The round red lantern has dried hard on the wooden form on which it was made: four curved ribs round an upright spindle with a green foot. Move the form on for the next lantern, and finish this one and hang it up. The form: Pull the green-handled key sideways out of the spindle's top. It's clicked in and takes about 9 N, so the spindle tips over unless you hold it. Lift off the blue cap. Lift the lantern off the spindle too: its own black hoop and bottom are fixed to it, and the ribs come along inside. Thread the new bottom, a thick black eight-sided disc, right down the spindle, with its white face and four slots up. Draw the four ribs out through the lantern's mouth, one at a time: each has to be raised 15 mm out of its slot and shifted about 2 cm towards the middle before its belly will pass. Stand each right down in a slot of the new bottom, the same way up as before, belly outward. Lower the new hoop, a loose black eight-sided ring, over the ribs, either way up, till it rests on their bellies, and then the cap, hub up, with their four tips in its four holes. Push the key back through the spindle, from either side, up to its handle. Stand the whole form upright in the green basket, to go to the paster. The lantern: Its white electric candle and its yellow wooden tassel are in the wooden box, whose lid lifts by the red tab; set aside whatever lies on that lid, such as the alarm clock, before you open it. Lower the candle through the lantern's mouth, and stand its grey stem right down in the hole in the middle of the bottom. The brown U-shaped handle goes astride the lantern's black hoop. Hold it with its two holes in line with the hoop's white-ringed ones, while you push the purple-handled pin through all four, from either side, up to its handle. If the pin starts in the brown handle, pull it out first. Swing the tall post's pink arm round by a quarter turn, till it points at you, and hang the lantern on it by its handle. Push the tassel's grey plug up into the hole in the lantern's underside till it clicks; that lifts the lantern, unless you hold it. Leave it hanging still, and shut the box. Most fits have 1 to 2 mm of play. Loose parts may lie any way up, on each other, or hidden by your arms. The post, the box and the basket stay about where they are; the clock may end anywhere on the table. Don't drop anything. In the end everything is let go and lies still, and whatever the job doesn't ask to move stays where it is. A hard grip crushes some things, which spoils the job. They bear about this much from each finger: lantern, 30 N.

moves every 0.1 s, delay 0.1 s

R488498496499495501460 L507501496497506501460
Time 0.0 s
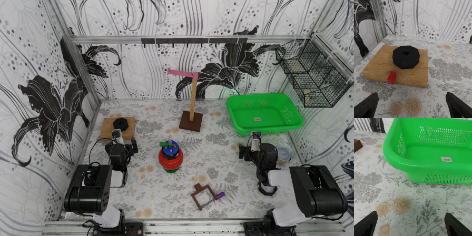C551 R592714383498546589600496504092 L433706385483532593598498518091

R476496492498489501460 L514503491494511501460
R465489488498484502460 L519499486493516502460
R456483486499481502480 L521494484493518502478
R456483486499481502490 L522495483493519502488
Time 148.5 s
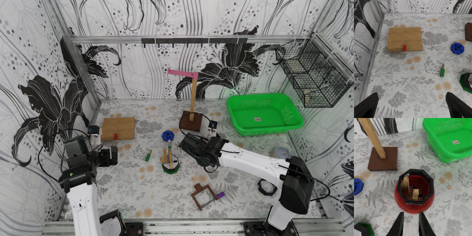C551 R536685367524565572595500468022 L429672351500567574600500501091

hold
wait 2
R502505506500502501500
R504510513500503502500
R506514517500503501500
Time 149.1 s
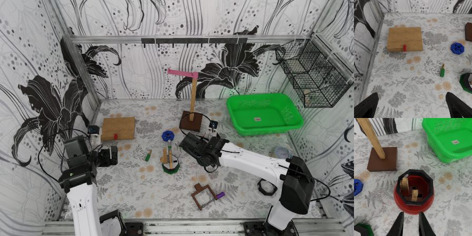C551 R537685368525564572594501467022 L429672351500567574600500501091

R504516516
R500517513499500500500
R498517511
R496515508498498499500
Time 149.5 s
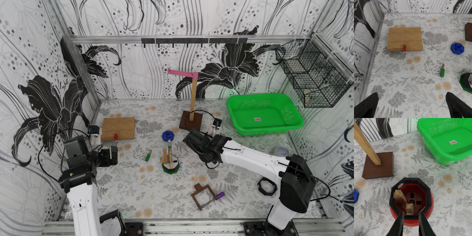C551 R540687373527563573593504463022 L429672351500567574600500501091

R496515506497498498500
R496516506496498498500
R498517506496498498500
R499518506496498497500
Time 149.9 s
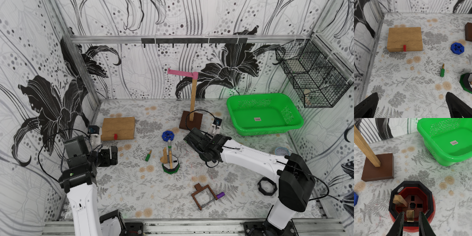C551 R541689375527563573592504462022 L429672351500567574600500501091

R498518505496498498500
R496516504496498498500
R496514502496498498500
R495513501496497498500
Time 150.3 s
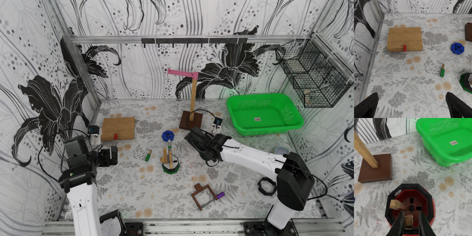C551 R542690377528563573592504461022 L429672351500567574600500501091

R495512500496497498500
R495512500496497498500
R496512500496498498500
R496511500496498499500
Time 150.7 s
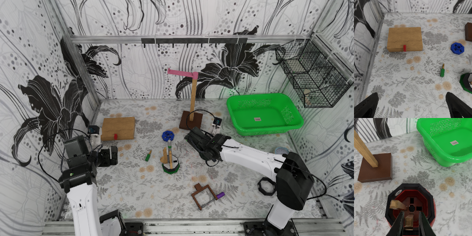C551 R541691377528563572593502462022 L429672351500567574600500501091

R497507500
R498502500
hold
hold
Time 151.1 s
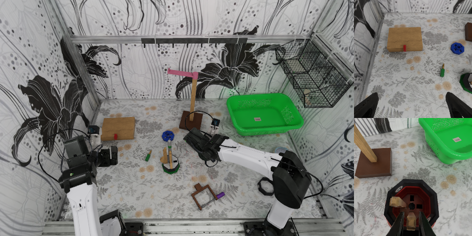C551 R541694376527565571593501464022 L429672351500567574600500501091

hold
R500499501501500500478
R500499500501500500478
R500499500501501500491
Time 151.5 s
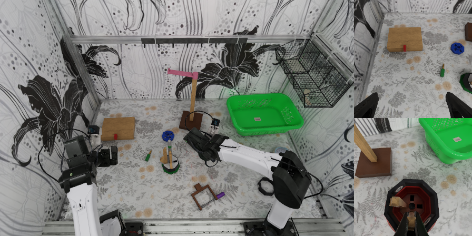C551 R541694376527565571593501464010 L429672351500567574600500501091

R500499500501501500491
R500499500501501500491
R497498502501494500491
R494497504501487500491
R494497503502479501491
R494497502501474502491
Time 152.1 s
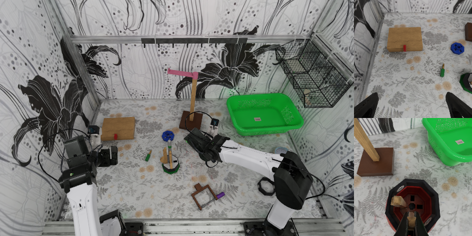C551 R540694377523564573595500470010 L429672351500567574600500501091

R495497501501471501491
R495497500501469500491
R495497499501467499491
R495498498500466499491
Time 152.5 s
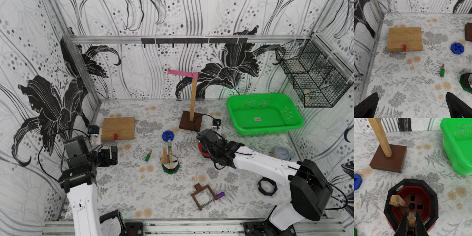C551 R542694377504564577600502493010 L429672351500567574600500501091

R494498498500465498491
R494498496501465498491
R493498495501465499491
R493499493501464499491
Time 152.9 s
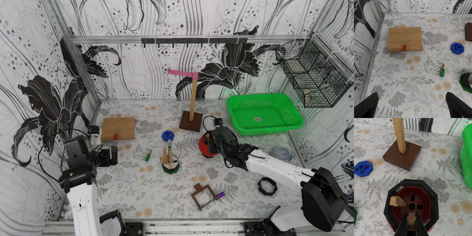C551 R543694377480565574597502524010 L429672351500567574600500501091

R493499493501464499491
R493499492501464499491
R493499491501464500491
R493500490502464500491
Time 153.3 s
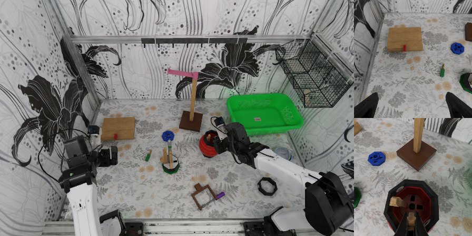C551 R545694378463565566588501547010 L429672351500567574600500501091

R494500489502464500491
R492500489501464500491
R492500490500464500491
R493500490499465500491
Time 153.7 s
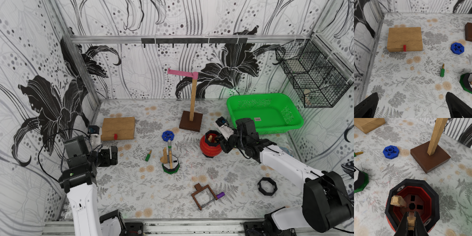C551 R546694379445565552569500573010 L429672351500567574600500501091

R494500490500466501491
R495500491500467501491
R496499493500474501491
R497499496500480501491
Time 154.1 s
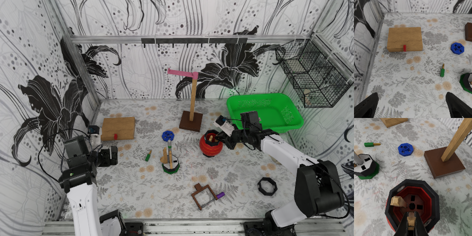C551 R547694380434565538550500587010 L429672351500567574600500501091

R497499494499486501491
R497499493499491501491
R497494492498494501491
R497490491497495501491
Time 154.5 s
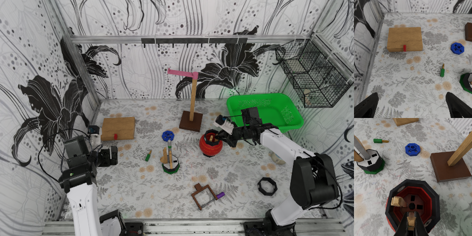C551 R547694380431565531540499592010 L429672351500567574600500501091

R495484493497496502491
R493480496499497503491
R487481499500497503491
R483484501500498503491
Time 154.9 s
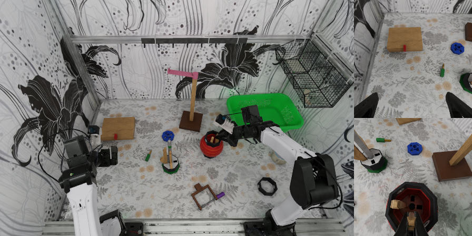C551 R547691380431567528539501592010 L429672351500567574600500501091

R481483501500498503491
R480480500499497503491
R484472498499497504491
R489466496498498503491
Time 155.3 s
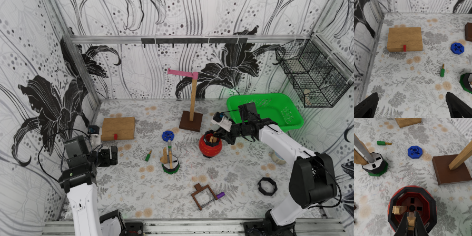C551 R544688381431567528538500593010 L429672351500567574600500501091

R493464494497498503491
R494463492497498503491
R496461491497498502491
R497459489496498502491
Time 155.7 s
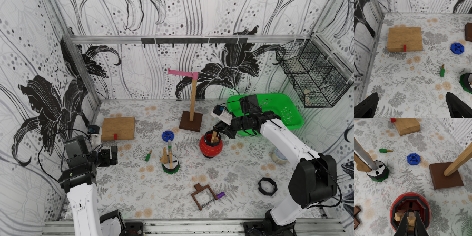C551 R543678382431566529538500593010 L429672351500567574600500501091

R497455489496498502491
R498455489496498502491
R491455489497496503491
R485453488498493504491
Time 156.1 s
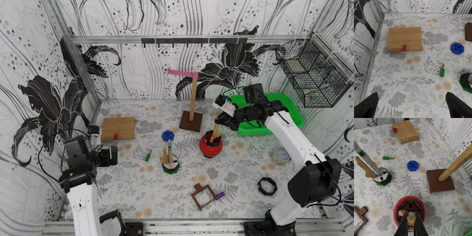C551 R542664382431566530538498593010 L429672351500567574600500501091

R470450486501488505491
R457446482504483507491
R451456477504481508491
R452467474503480507491
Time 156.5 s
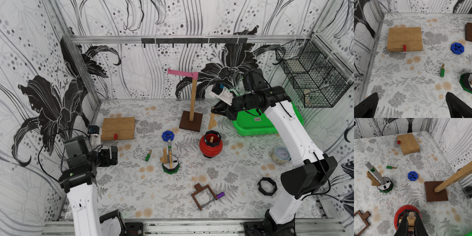C551 R535647382427562528531493595010 L429672351500567574600500501091

R456476474502481507491
R458494478501482505491
R459509479500483504491
R460518481499484503491
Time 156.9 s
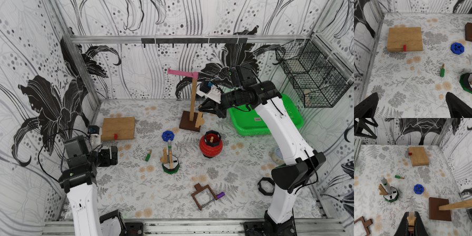C551 R522643378422559519516490598010 L429672351500567574600500501091

R464526484498486502491
R468530486498487502491
R472533486497488502491
R478520489499490503491
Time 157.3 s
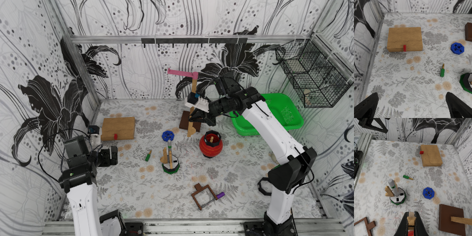C551 R512655373423563506504495600010 L429672351500567574600500501091

R479518488499490503491
R479521485499490503491
R477529480498489502491
R481522482498491503491
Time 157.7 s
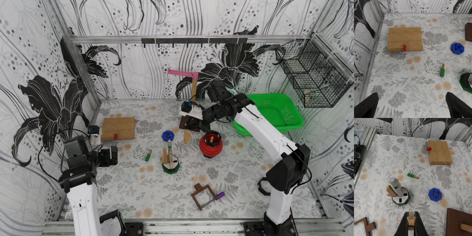C551 R509664371424565501499497600010 L429672351500567574600500501091

R481518483499491504491
R481516484501492505491
R481518482500492504491
R483511483500493504491
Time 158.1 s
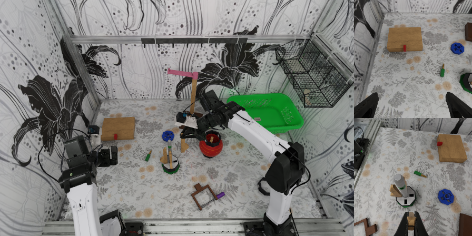C551 R505675366426567495493500600010 L429672351500567574600500501091

R483502487502494506491
R484500491504496507491
R484502490503496507491
R485498490503497507491
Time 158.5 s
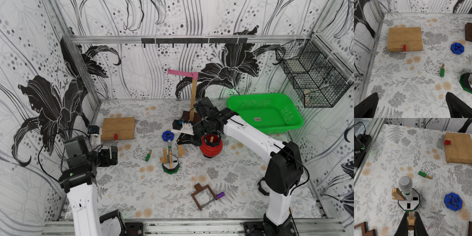C551 R501681364426567493490500599010 L429672351500567574600500501091

R487491492503497507491
R490490494502498506491
R492491494501498504491
R494495492499498503491
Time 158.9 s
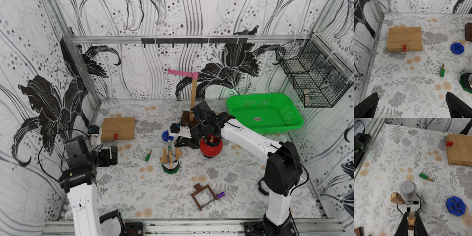C551 R499683363425565493489498599010 L429672351500567574600500501091

R495498491498498502491
R495498492498498502491
R495497492498498502491
R495496493499498503491
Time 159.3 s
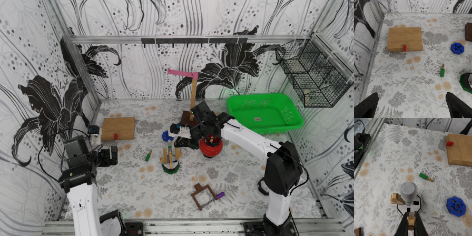C551 R499684363425565493489498599010 L429672351500567574600500501091

R495496493499498503491
R495496493499498502491
R495495492499498502491
R496495493499498502491
R497495495499499502491
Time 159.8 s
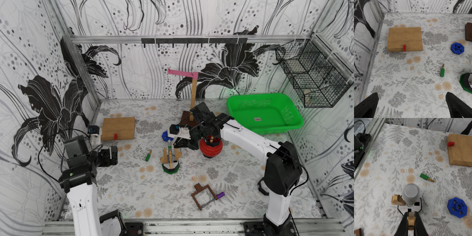C551 R498684362425565492488498599010 L429672351500567574600500501091

R499495497
R499495498
R499496497
R500496498
